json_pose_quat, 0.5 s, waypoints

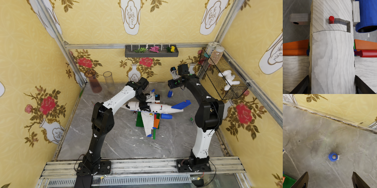R 527 -246 205, 61 11 -78, 28 -96 8, 69. L 351 -51 156, -7 -52 -85, -99 14 -1, 68. Camera -109 17 849, 64 -1 -77, -2 -100 0
{"right": {"position": [0.527, -0.246, 0.205], "rotation": [0.008, -0.932, -0.149, -0.330], "gripper": 0.069}, "left": {"position": [0.351, -0.051, 0.156], "rotation": [0.203, 0.629, -0.728, 0.182], "gripper": 0.068}}

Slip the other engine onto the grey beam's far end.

{"right": {"position": [0.535, -0.268, 0.130], "rotation": [0.016, -0.964, -0.065, -0.258]}, "left": {"position": [0.351, -0.049, 0.154], "rotation": [0.202, 0.629, -0.729, 0.181], "gripper": 0.054}}
